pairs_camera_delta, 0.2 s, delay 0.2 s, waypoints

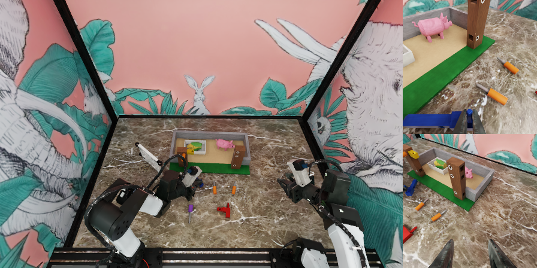R 316 171 757, -45 -25 86, 86 -39 33, 43. L -8 216 890, 75 -13 64, 59 57 -57, 8. Camera 884, 1 -64 -77

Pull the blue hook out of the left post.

R: position x=+0 y=+0 z=-1 rotation rx=-0.4 ry=+0.0 rz=+0.0 grip=-1 | L: position x=-14 y=+23 z=-16 rotation rx=+4.5 ry=+9.4 rz=+6.7 grip=-8
